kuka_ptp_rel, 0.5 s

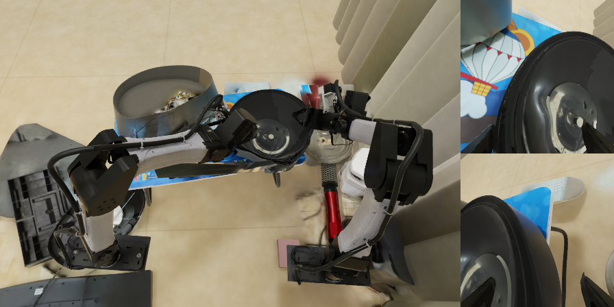R joints -7 115 63 2 -39 2, 473 -256 47, 58 58 -58, 30 -81 -51, 84. L joints -50 113 76 -14 -25 -64, 376 -28 88, 70 -17 -69, 21 -87 44, 84. Camera -86 -28 824, 46 2 -89, 6 -100 1

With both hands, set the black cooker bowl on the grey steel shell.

R: GRIP(85.0)
L: PTP_REL {A1 0.28, A2 2.10, A3 -1.24, A4 0.14, A5 2.43, A6 -1.11}
L: GRIP(85.2)
